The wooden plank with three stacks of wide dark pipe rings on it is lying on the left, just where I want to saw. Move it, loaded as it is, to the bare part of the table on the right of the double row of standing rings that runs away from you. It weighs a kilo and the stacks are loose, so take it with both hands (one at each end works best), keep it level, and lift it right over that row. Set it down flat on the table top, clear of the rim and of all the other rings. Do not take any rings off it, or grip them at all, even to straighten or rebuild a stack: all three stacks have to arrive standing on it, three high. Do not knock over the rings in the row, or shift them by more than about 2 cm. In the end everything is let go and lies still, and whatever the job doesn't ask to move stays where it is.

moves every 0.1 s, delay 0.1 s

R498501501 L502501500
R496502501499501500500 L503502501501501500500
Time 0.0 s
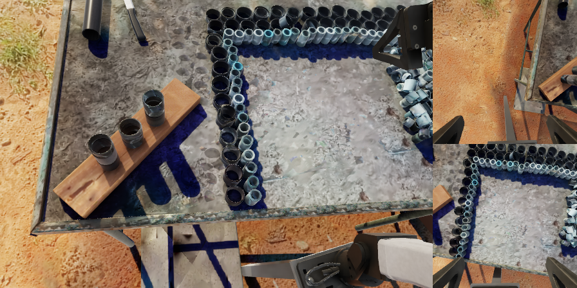C566 R577577322489589543596499527092 L404577276493590543597496525092

R484507504498505501500 L511508502502505500500
R472512507496508502500 L520512504504508501500
R463518511495511503500 L528514505506511501500
R464520514494515503500 L530511507509512502500
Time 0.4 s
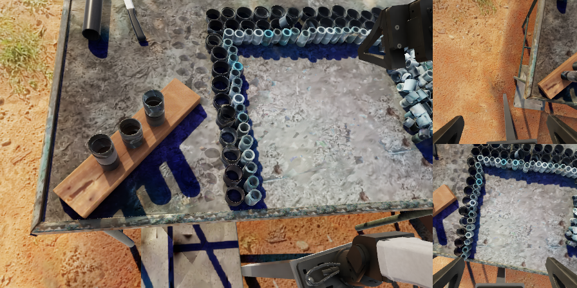C566 R567581323488591539597502525092 L410584276497591542598495517092

R465520515495518503500 L528510509511512502500
R478513512497515502500 L520504509510509501500
R477513512498516502500 L519505510510509501500
R475514512498516502500 L522507512510510500500
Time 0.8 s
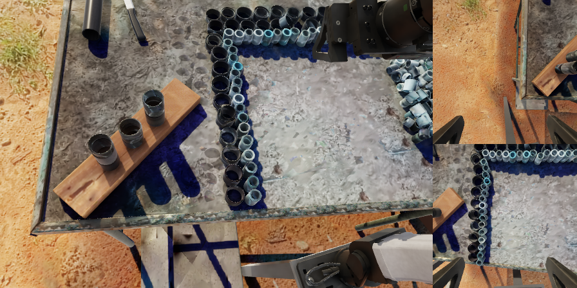C566 R558587326491593534599505513092 L416589277499588547600497508092

R465518513497516503500 L529513511510513500500
R473514512498513502500 L523507509509510499500
R474513513498515503500 L522506510510510499500
R472511513499515503500 L523507511511511499500
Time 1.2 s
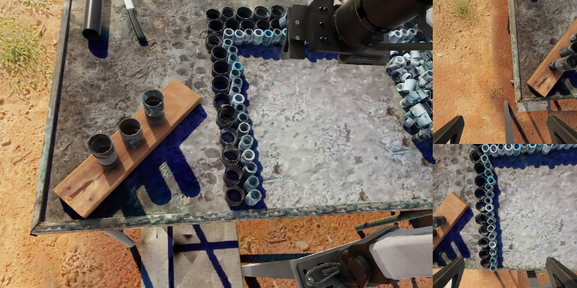C566 R548594328494595529600506502092 L422595278504586550600497498092

R465514514498516503500 L529513511511513499500
R471509513499513503500 L523508510510511499500
R472510513499514503500 L522507511511511500500
R472511513499514503500 L522508512511512500500
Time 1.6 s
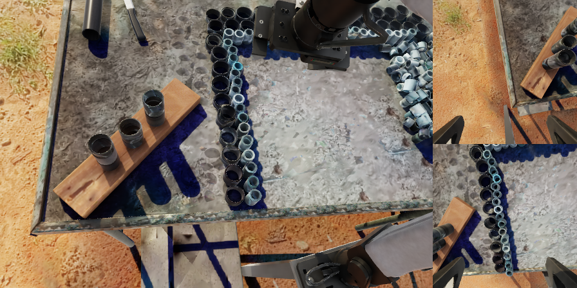C566 R538600331495597525599508491092 L429602279509584553599497488092

R465516514499515503500 L527514511511514500500
R472514511499512502500 L521508510510512499500
R473515511499513502500 L521508511511512499500
R472515511498513503500 L522508511512513499500
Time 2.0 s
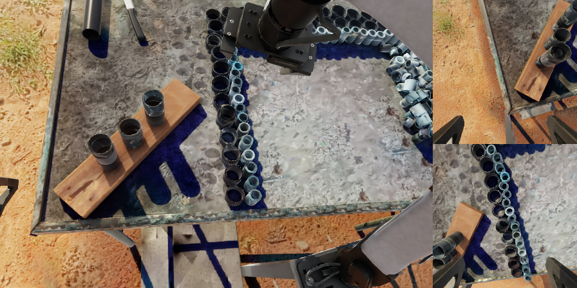C566 R530606332496598521598508482092 L434608280513582555598498480092

R466519513498514503500 L526514510512516500500
R473517510498511503500 L521508509511513500500
R473520508497512503500 L520508511512513499500
R472521508496513504500 L521509512513514499500
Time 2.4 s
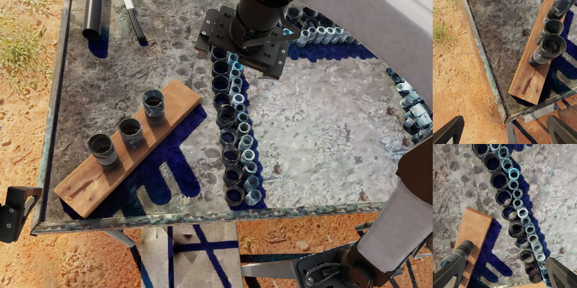C566 R521614336497598519595509470092 L439617281520580557595499468092

R466525509496514504500 L524515511513516499500
R471522505496511504500 L521508510511513499500
R472524503495511504500 L520507512512514499500
R472525503495512505500 L520509513513514499500
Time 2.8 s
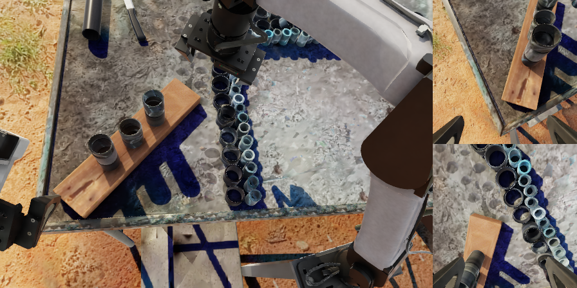C566 R514622338497599516591509459092 L444623282526576559591502459092

R468529506494513505500 L522519510511516499500
R475524502495509504500 L519513508509513499500
R477524501495509503500 L517508510510513499500
R481520499495508503500 L516504511511512499500
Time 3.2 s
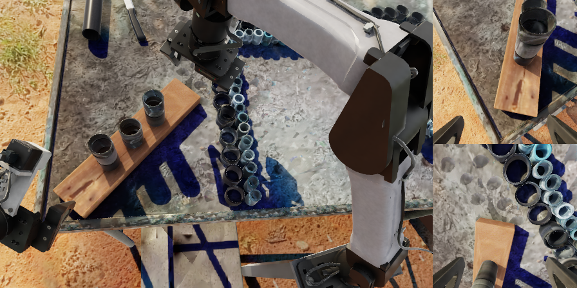C566 R507631340496599512586510451092 L447631282531574559587503451092

R481521500495508503500 L516508509510512499500
R482521499495507503500 L516508507509512499500
R486515497496506502500 L513501507508510498500
R487511497497505502500 L512498507508509498500
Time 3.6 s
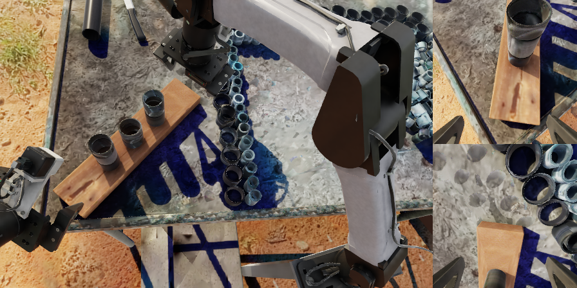C566 R504636341495599510583509446092 L449636283534573559584505446092

R488509498497504502500 L511498506508508498500
R489510498497504502500 L511501504506508499500
R490512497496503502500 L510502503505508499500
R490512496496503501500 L510501503505507499500
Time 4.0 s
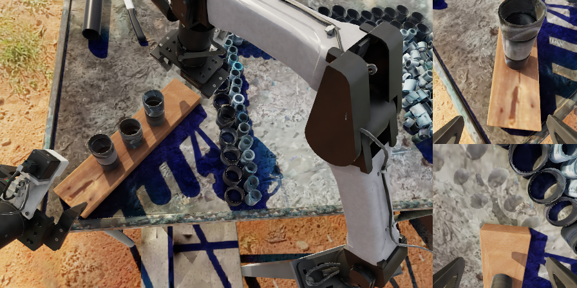C566 R502638342494599510581511442092 L450637284536571560582507443092

R491511496496502501500 L509500503505507498500
R492510496497502501500 L509500502505507498500
R492509496497502501500 L509500502505507498500
R493507496497502501500 L508498502504506499500
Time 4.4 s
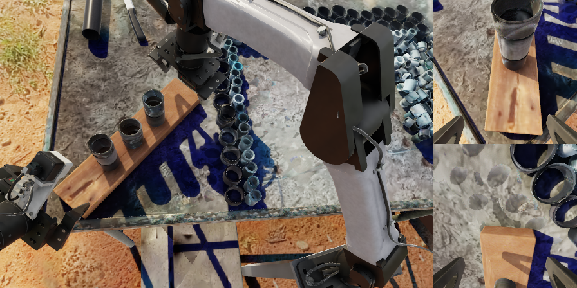C566 R501640342494599509580511441092 L451639284538570560580507441092

R494507495497501500500 L507497502504505499500
R495506494497501500500 L507496502504504499500
R495505495497501500500 L506496502503504498500
R495505494497501500500 L506497501503504498500
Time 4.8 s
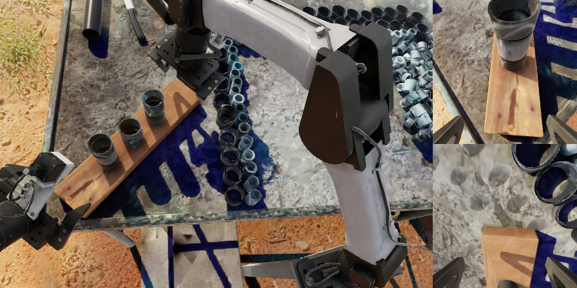C566 R501640342493599509580511440092 L451638285538569561580508440092

R495505494497500500500 L506497500502504499500
R496505495 L505498500502503499500
R498503496 L504498500502502499500
R501500497 L503499500
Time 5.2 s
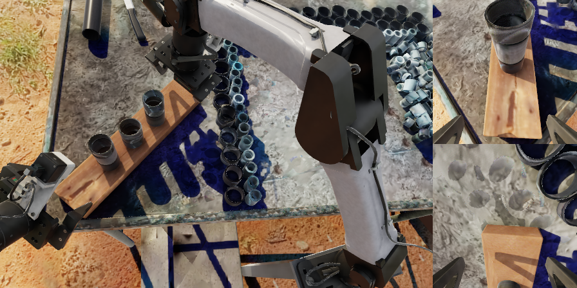C566 R499642342492599508579511440092 L452638285541568561579508439092

R502499498 L502499500
R503499498
R503499498
R503501497
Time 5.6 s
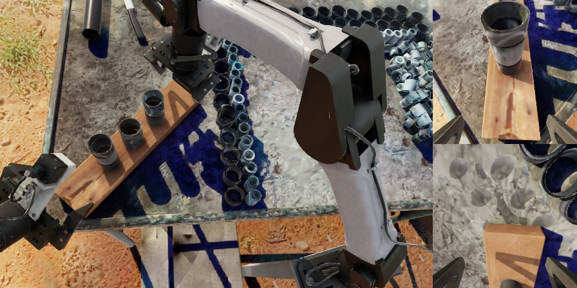C566 R499642342492599508579511440092 L452638285541567561578508438092

R503501498
R502500499
hold
hold
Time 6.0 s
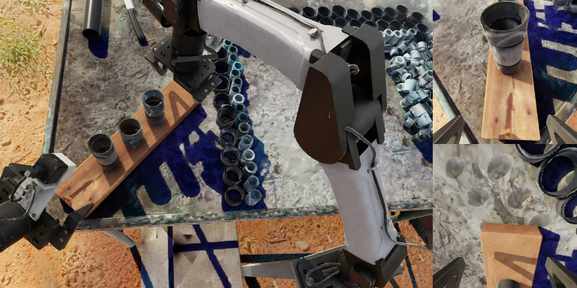C566 R500642341493600507579510440092 L452638285542567561578508438092

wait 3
R500504500 L501503501498501500500
R500507499499500499500 L503507502496501501500
R500507499 L503507502496501501500
R499510498 L504506504496501501500
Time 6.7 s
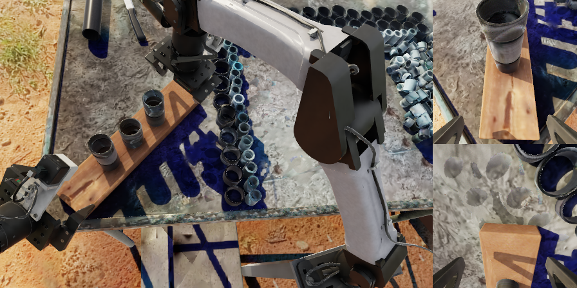C566 R500643341494600506579509440092 L453641284542570558577506437092

R499512498498500498500 L503504507497501501500
R498510499 L502501508
R498512499 L501501509498500500500
R499511498498500499500 L500500509498500500500
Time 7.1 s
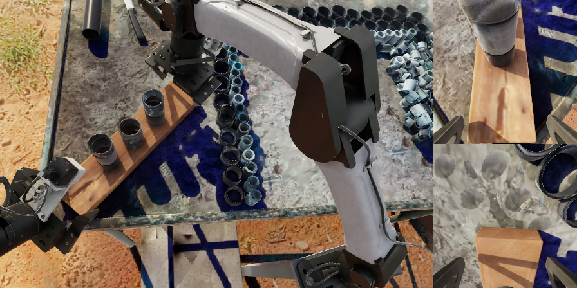C566 R500645341495600505580507440092 L454644283542573554576504436092

R499510498 L500503509497500501500
R499513498498500498500 L500504509497500501500
R499514499 L500505508497500501500
R498515499 L500506507496500501500
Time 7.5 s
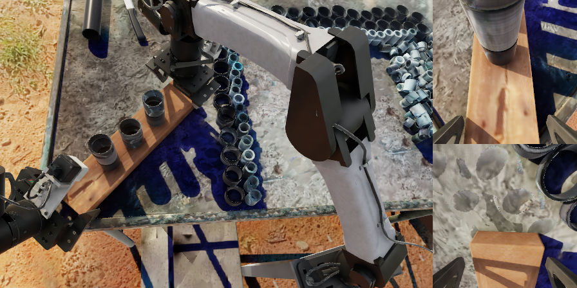C566 R500649340497600503580504440092 L454647283542576550576500436092

R498513499498500498500 L500505508497500501500
R498511500 L500504508497500501500
R498509500499500499486 L500501508498500500486
R499506498499500499486 L500499508500500500486
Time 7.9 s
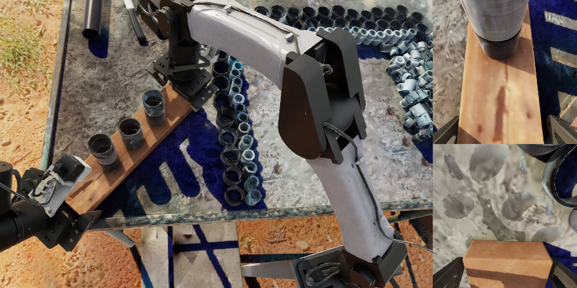C566 R500651341498600502580503440086 L454650284541578547576498436086

R499503498500500500492 L499497507501500500492
R498502498 L500497506
R498502499 L500497506
R498502498 L500497506
R498502499500500500485 L500497505500500500484
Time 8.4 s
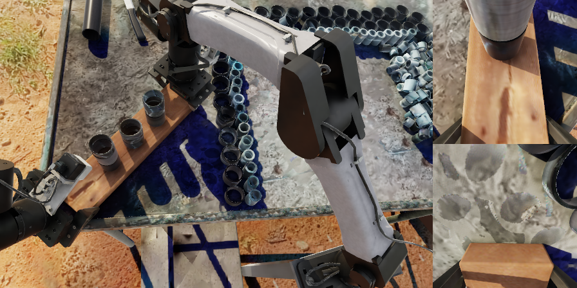C566 R500652341498600501580502440079 L454650284541578547576499435079

R499502499500500500485 L500497504500500500484
R498502499500500500488 L500498503500500500487
R498502499500500500488 L500498503500500500487
R498502499500499500488 L500498502500500500487
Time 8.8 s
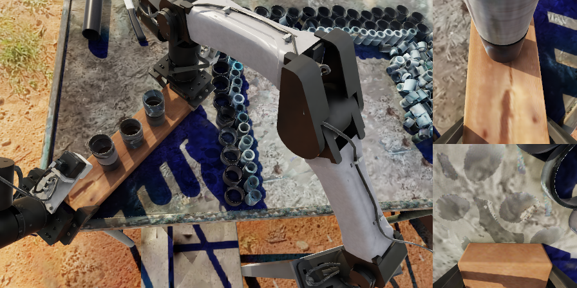C566 R500652340498600501580502439076 L454650285541578547576499435076

R498498499 L500496502
R498494499 L501494502
R498490499 L501490502
R499486500 L501487502
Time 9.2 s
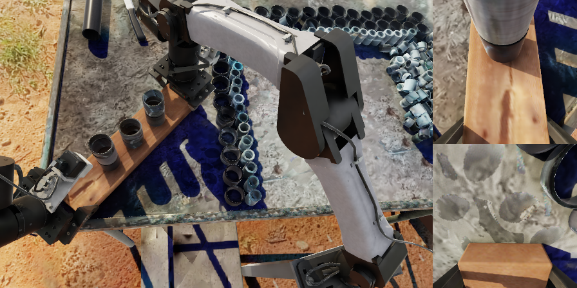C566 R500652340498600501579502439076 L454649285541579546576499435076

R499482500 L501483502
R499479500 L501480502
R498479500 L501481502503499498490
R498476501 L502479504504499498490
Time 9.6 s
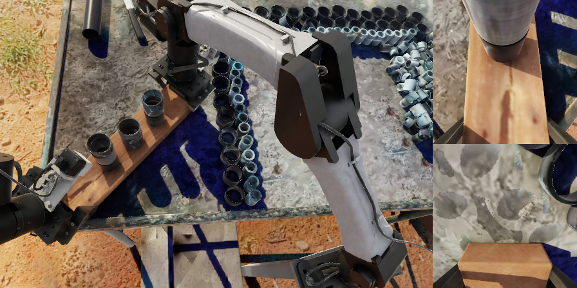C566 R500651340499600499579500439076 L453648284540580544576497435076

R499473501 L502477504504499498490
R499473503502499502490 L502478506505500498490
R500471505503499502490 L502475508506500498490
R500470505503499502490 L503474508506500498490
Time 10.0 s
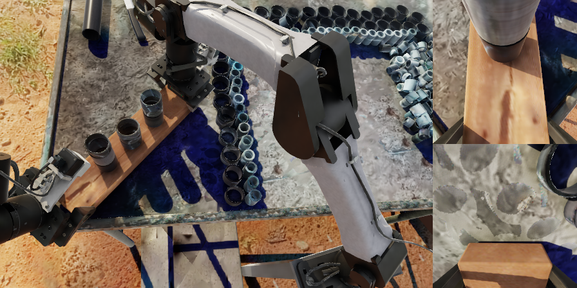C566 R500650339500600498579499439076 L453646283540581543576497436076

R500472505503499502490 L503476508506500498490
R500474505504499502490 L503479508506500498490
R499477505504499502490 L502482508506500498490
R500478505504499502490 L503482509507500498490
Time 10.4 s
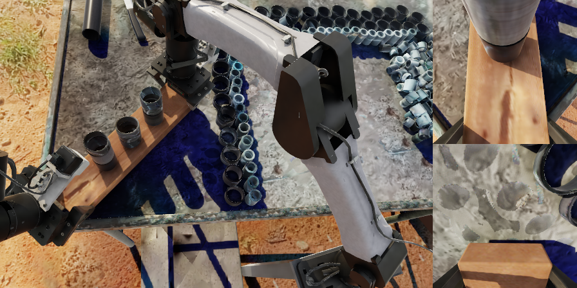C566 R500648339500600498579499439076 L453645283540581543576496436076

R500478506504499502490 L503482509507500498490
R499478506504499502490 L503483509507500498490
R500478506504499502490 L503483509507500498490
R500481507504500502490 L503485510507500498490
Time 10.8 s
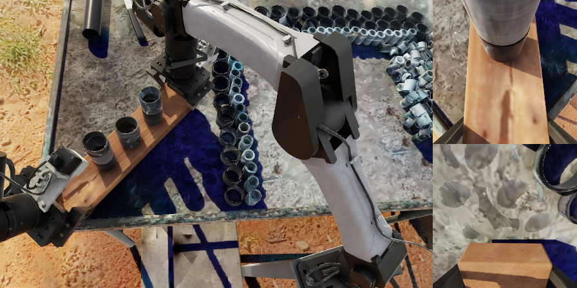C566 R499647339500600498580499440076 L453644283540581543577497436076

R501485505503500502490 L503488509506500498490
R501487505503500502490 L503490509505500498490
R501488505503500502490 L503491509505501498490
R501489504 L503491509505501498490
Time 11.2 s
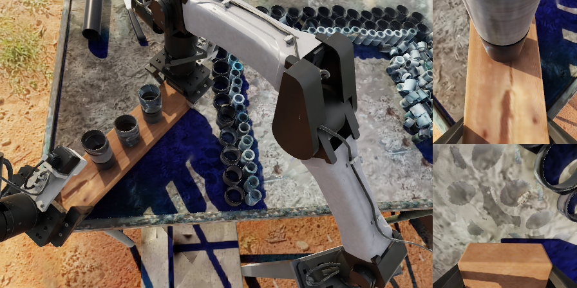C566 R499646339499600499580500440076 L453643283540580544577497436076

R500491503 L503493508504501499490
R500493502 L502494507503500499490
R499498500 L502497504
R499502499 L502500501
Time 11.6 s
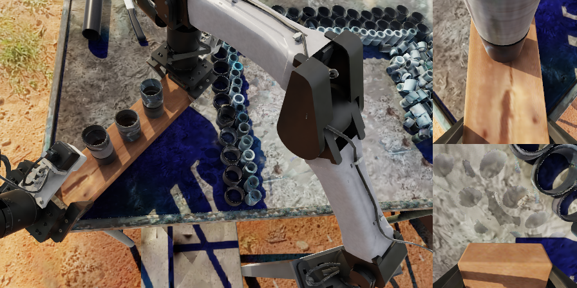C566 R500642341498600502579503439076 L454640285540579547576500435076

R498504497
R498505497
R498503497 L501499500
R497500498 L500497500
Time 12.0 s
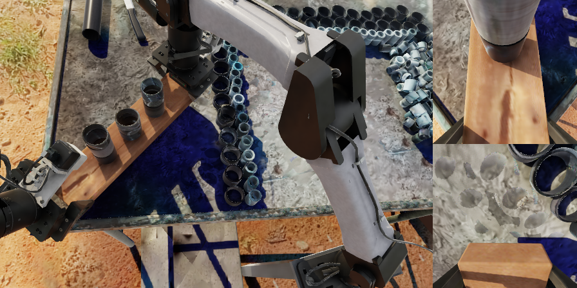C566 R500642341498600502579503439076 L454640285540578547576500435076

R498492498 L501489500
R499483499 L502480500
R503475500 L506472501
R507470501 L510468503
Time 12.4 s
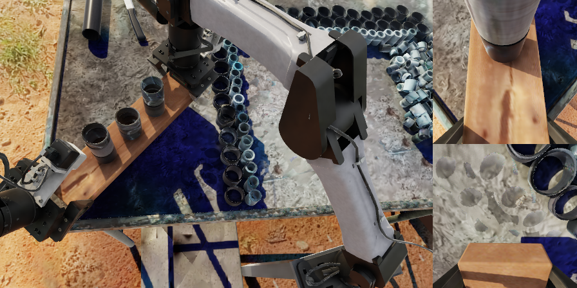C566 R501637341498600502579503439076 L454635286540578548576500436076

R517475501 L519472503
R524479502 L526476504
R532484504 L534482506
R538490505 L539488507
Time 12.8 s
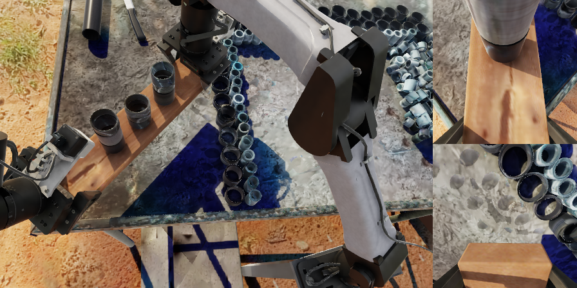C566 R510630343498600502579502439076 L463628287541578547576499435076

R529497504 L531495506
R527503508 L530501510
R527505511 L531504512500499503490
R529505512 L533504514501499503490
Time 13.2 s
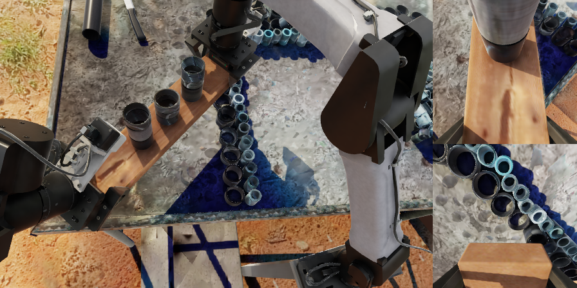C566 R522630343500600499579499438076 L475627288543578545576495435076

R531501514502498502490 L536502516502498503490
R533499515503498502490 L537501516503498504490
R532499515503498503490 L537501516503498504490
R534500515503498502490 L538502517503498504490
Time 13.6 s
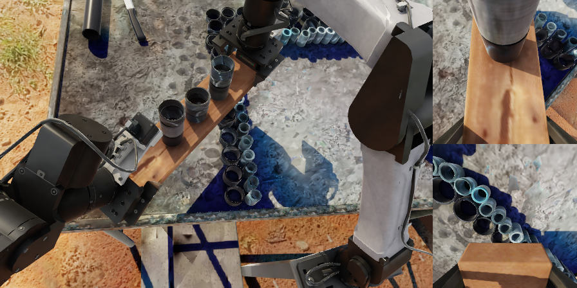C566 R534630345500600498578499438076 L487626291544578544576495435076

R534500515503498502490 L538503517503498504490
R532501515502497502490 L536503517503498504490
R532501515502497502490 L537503516504498504490
R533501514502497502490 L538504516504498504490
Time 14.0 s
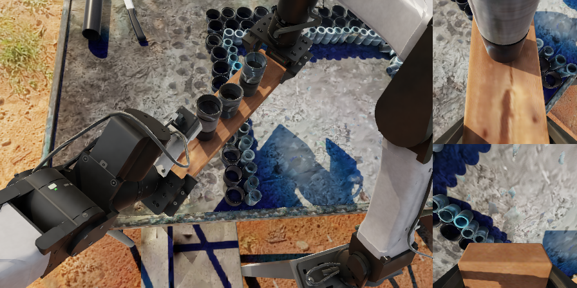C566 R547630348500600498578499438076 L500626294544578544575495435076

R533501513502497503490 L537504515504498504490
R534501513502497503490 L539503516503498504490
R534501513502497503490 L539502515503498504490
R532501512502497503490 L537502514503498504490
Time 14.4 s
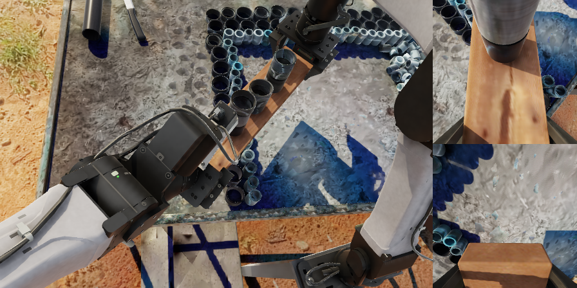C566 R563630352500600499578499437076 L516626297544578544575495434076

R531502512502497503490 L537503514503498504490
R532502513502497503490 L538503514503497504490
R530502513501496503490 L537503515503497504490
R531501513501496503490 L538503515503497504490
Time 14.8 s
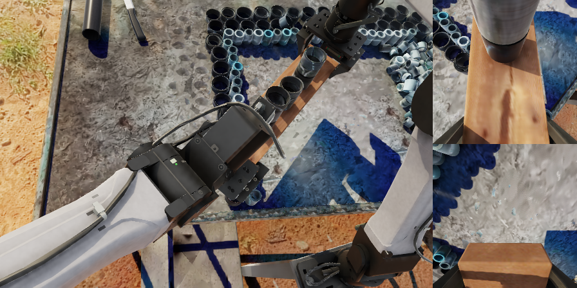C566 R576630354500600499577500437076 L528626300544578544575496434076

R530501515501496503490 L537503515503497504490
R527502516501495503490 L535504516503496504490
R528505515500495504490 L536506515502496503490
R528510513497495505490 L537508513501496503490
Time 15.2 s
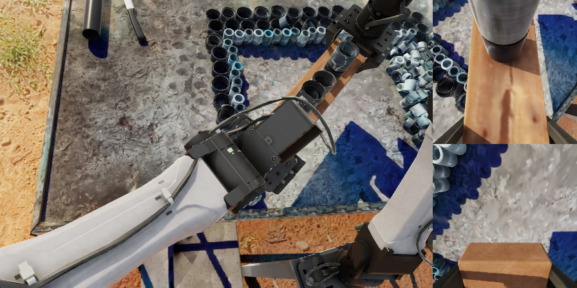C566 R592626358502600505577502436076 L543623304544577547574499433076

R524515512495495505490 L533511511500496503490
R524518511494494506490 L533513511499496504490
R524520511494494507490 L533514510499496504490
R514520507494495507490 L523514507499496504490
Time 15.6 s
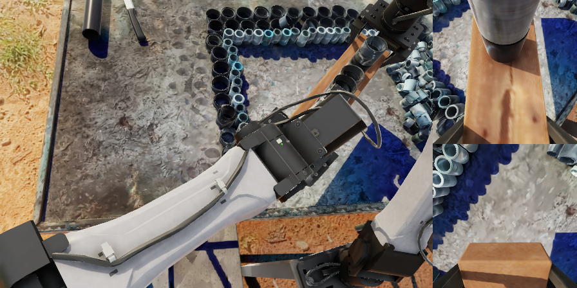C566 R603626361504600505577501436076 L555623307544577547575498433076

R509522505494495507490 L517518506500497504490
R504526504494495508490 L513520504499497505490
R502532505495495508490 L510527505500497505490
R500538504495495508490 L508535505500497505490
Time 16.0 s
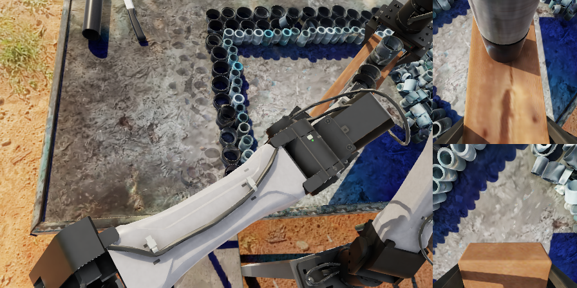C566 R611627362504600505577500436076 L563625308544577546575497433076

R492544503495495509490 L501541504500497505490
R488551503495495509490 L497548504500497506490
R487554503495496509490 L495552504500497506490
R487553504496496508490 L495554505501497505490
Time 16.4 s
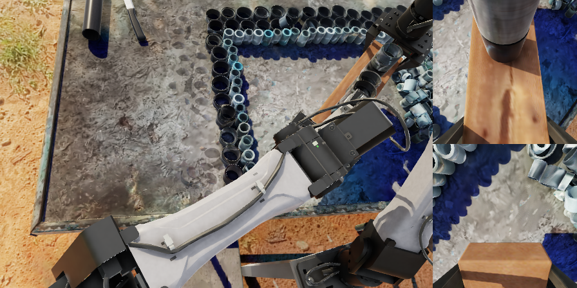C566 R612634362504600504578499437076 L564632308544577546575497434076

R487550504496496508490 L495551506502497505490
R487546504497496508490 L494548506502497505490
R487542503496496508490 L494544505502498505490
R487540502496496508490 L494541505501498505490
